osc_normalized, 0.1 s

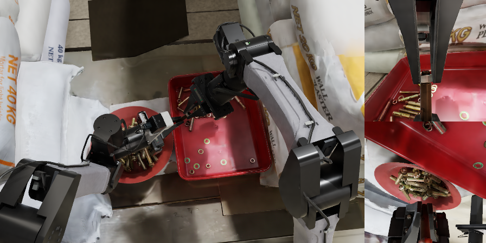R 402 -64 257, -4 62 -78, -87 -41 -28, 12. L 403 -33 214, 37 -92 -13, -91 -33 -27, 9. Camera 52 -21 934, 44 -3 -90, -10 -99 -2

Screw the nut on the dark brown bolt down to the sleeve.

[0.002, -0.001, 0.000, -0.011, 0.188, -0.258, 1.00, 0.000, 0.000, 0.000, 0.000, 0.000, 0.000, 1.00]
